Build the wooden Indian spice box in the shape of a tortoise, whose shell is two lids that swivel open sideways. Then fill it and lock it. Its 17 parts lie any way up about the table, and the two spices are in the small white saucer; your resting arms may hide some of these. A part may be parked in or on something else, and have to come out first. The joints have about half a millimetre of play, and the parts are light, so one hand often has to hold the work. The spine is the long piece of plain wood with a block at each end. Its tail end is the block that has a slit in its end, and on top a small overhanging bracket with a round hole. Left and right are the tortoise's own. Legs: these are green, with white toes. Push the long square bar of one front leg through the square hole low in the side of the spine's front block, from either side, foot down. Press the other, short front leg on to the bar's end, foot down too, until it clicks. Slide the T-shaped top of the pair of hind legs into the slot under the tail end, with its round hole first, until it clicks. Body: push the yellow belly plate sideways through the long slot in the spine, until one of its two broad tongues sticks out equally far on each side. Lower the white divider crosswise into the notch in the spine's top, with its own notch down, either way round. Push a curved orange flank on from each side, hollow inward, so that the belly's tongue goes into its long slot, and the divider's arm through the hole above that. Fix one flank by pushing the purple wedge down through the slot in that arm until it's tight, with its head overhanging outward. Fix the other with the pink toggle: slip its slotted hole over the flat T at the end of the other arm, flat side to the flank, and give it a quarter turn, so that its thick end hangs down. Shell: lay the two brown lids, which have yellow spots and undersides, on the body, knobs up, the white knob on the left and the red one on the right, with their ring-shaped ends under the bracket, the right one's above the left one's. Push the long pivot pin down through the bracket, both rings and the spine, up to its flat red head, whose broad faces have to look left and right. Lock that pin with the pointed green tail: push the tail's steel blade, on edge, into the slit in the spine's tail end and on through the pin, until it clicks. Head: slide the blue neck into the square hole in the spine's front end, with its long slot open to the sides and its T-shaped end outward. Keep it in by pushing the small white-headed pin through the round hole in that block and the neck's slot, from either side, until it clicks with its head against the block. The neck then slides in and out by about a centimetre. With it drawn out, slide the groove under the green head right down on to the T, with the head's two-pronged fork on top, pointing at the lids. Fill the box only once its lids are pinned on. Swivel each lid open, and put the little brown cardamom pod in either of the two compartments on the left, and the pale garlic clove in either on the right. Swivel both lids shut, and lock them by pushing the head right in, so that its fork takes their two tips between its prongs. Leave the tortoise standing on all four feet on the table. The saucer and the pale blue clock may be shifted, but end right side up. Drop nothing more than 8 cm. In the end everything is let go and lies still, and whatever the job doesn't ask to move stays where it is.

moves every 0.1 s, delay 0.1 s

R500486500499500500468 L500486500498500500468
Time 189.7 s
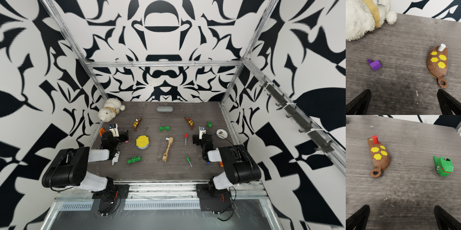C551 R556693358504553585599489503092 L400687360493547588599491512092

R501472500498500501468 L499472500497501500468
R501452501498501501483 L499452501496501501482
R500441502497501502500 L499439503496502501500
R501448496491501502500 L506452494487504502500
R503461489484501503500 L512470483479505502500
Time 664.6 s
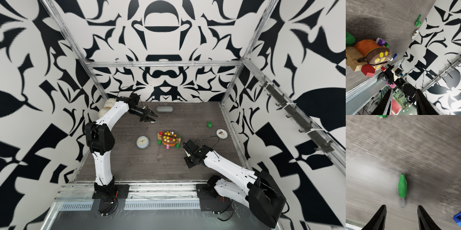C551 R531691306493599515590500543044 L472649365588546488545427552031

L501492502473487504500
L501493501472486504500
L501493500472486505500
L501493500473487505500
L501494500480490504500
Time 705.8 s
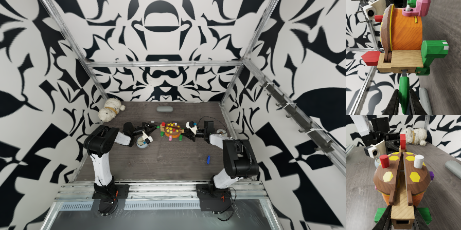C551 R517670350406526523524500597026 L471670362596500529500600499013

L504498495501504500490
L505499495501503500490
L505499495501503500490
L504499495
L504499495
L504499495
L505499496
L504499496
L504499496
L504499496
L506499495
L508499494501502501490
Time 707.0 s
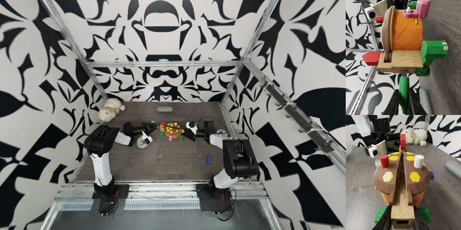C551 R517670350406526523524500597026 L471670361596499527501600499013

L510499494501501501490
L511499493
L510499493
L510499493
L510499493
L510499493
L510499493
L510499493
L510499493
L510499493
L510499493
L510499493
L510499493
L510499493
L510499493
L510499493501500501490
L511499493
L511499492501499502490
L511499492502498502490
L510499492502498502490
L508499493502499502490
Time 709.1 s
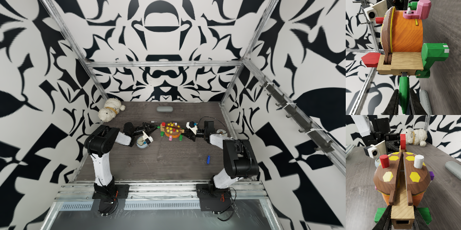C551 R517670350406526523524500597026 L473670361596499528501600499013

L506499494
L504499494
L504498495502499502490
L504499495
R500502501 L504500496
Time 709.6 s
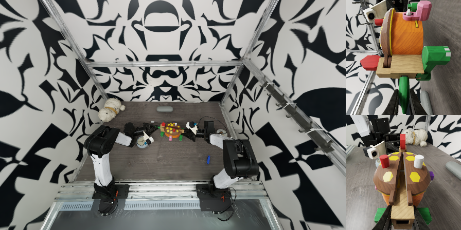C551 R517670349406526523524500597026 L474670360596500528501600500013

R500502501 L504500496
R500502501 L503500496
R500502501 L504500496
R500502501 L503500496
R500502501 L503500496
R500502501 L503500496
R500502501 L503500496
R500502501 L504500496
R499502501 L506500495500499502490
R500502501 L508500495
R500502501 L510500494500498502490
R500502501 L511500494
R499502501 L510500494
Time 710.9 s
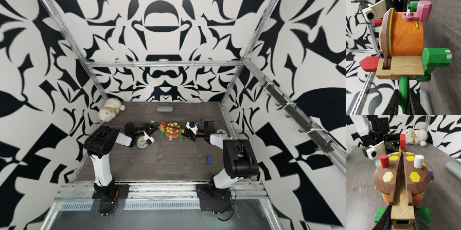C551 R517670350406526523524499597026 L474670360595500530500600499013

R499502500 L508500494
R498502500 L508500493
R498502500 L508500493
R498502500 L508500493
R498502500 L508499493
R498502500 L508500493
R498502500 L508500493
R498502500 L508500494
R498502500 L508500493
R498502500 L508499493
R498502500 L508499493
R498502500 L508499494
R498502500 L500500495
R498502500 L493500497
R498502500 L494500497
R498502500 L495499497
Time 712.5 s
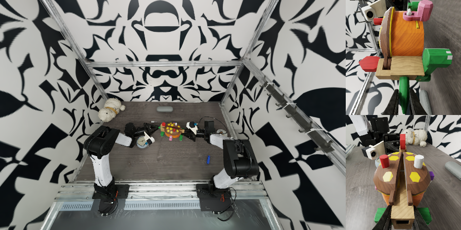C551 R517670349406526523523499597026 L474670360596501530500600498013

R499502501 L496500498
L496500498
R500502501 L496500498502499502522
L496499498502499502522
R501502501 L496500499501498501518
R510501508500505499490 L491506506498495501500
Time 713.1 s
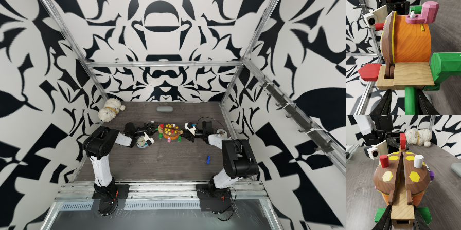C551 R514670347405526519520500598026 L475668358597500526500600502033

R510501508500505499490 L492508507497495501500
R508500508501505499490 L494507507497495501500
R507500507501504499490 L483507502497496501500
R505499507501503499490 L472505498498496501500
R503499506501502499490 L464502494499497500500
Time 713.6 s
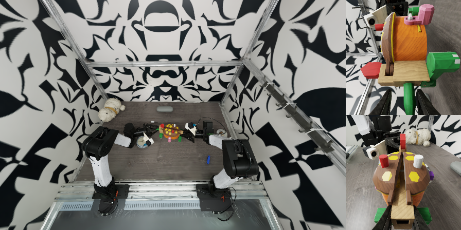C551 R515670348406526520521501598026 L473670357596502528498600500033

R502499505 L464496491
R501499504 L479493492503502499500
R501498504 L491493494503503499500
R497507503 L500493496502503499500
R493516502 L501494497
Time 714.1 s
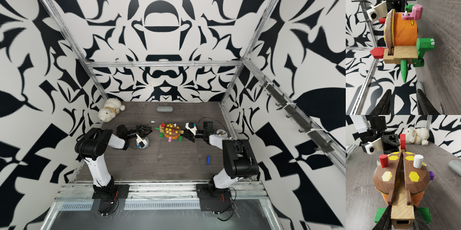C551 R516671349406526522523501597026 L462671356595502531498600499033

R490526501 L501494498
R490530498 L500495499
R489527496 L500497500
R490519498
R491513500503500500490
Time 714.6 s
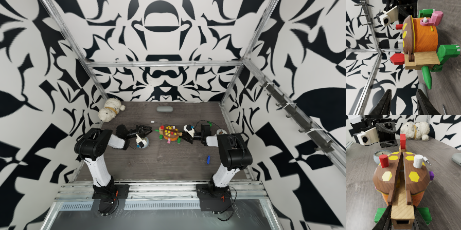C551 R514680349406527522524503597026 L462670355596501529499600500033

R492510499503500500490
R493510498
R494508497
R496509497
R497509496
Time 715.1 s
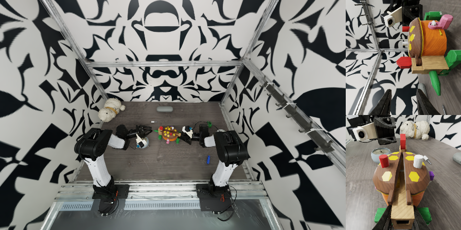C551 R512684350406526523524500597026 L462670355596501529499600500033

R497511495
R497512495
R497510495
R498507496
R498504495
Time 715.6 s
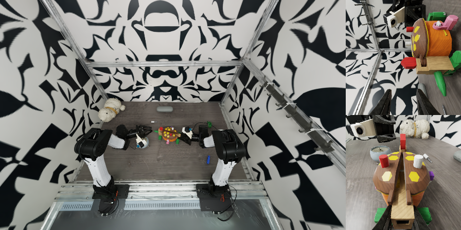C551 R511686350406526523524500597026 L462670355596501529499600500033

R498504495
R498504495
R498504495
R498504496
R498503497
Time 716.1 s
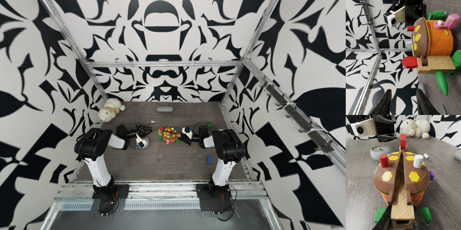C551 R511687349406526523524500597026 L462670355596501529499600500033

R499501499500499500521
R500501499500500500521
R500501499500500500518
R501506499497501499500
R501508498496501498500
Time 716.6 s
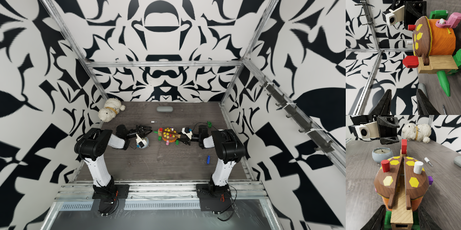C551 R510685349405524523522496597045 L462669355596501529499600500033

R501508498495501498500
R501508498495501498500
R501506499497502498500
R501504501
R501503502
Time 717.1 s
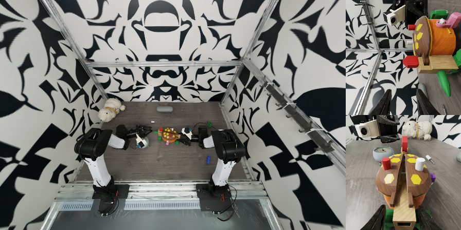C551 R511686349406525522522500597045 L462669355596501529499600500033

R501502501
hold
hold
R515497496 L494498503497500501500
R529493493 L488496506494500501500
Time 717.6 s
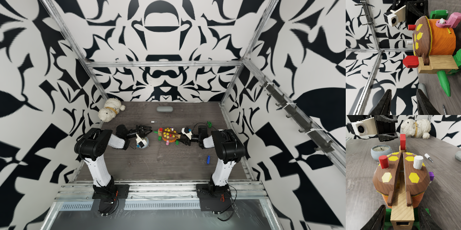C551 R511687349406527523524500597045 L462669355596502529499600499033

R526492493 L489496505494500501500
R527487494497501500500 L495495511488500502500
R524486492492501499500 L503496515481501502500
R521486496486504498500 L506498520476501503518
R518486501483507497500 L506505519473501504518
